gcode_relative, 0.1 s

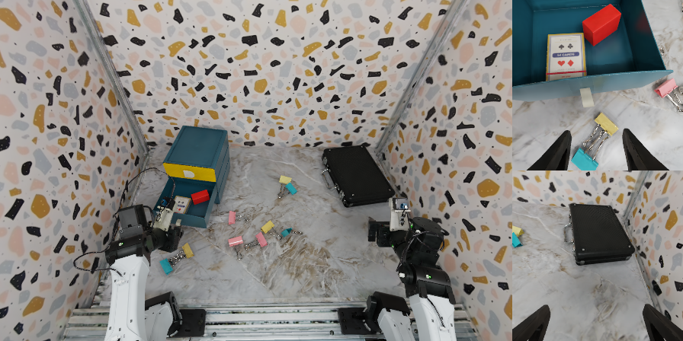R 233 -346 210, 88 -14 -46, -7 -98 16, 89. L 230 314 143, 61 -21 -76, -28 -96 3, 50. Camera -147 76 874, 66 -3 -75, -1 -100 3

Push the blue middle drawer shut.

T2 G91 G1 X-0.2 Y-0.7 Z-1.5 A-0.1 B0.1 C0.5 S50.0
